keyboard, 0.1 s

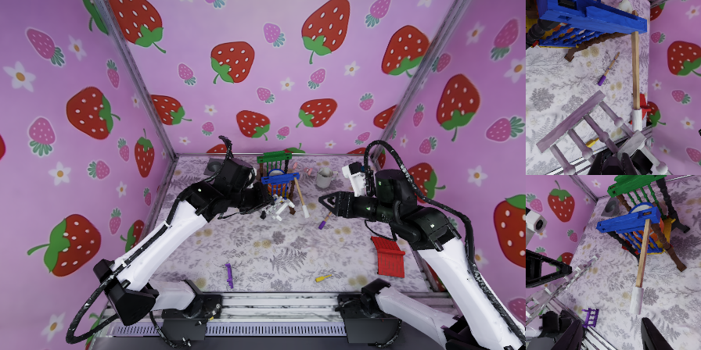R 186 529 344, -68 50 54, 72 59 36, 45. L 16 570 371, 66 66 36, 71 -71 -1, 14. Camera 882, -1 77 64, 100 1 0

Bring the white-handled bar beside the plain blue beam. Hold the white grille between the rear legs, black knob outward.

R> a1 r8 s2 i2 q3 l2 x1 L> a1 x14
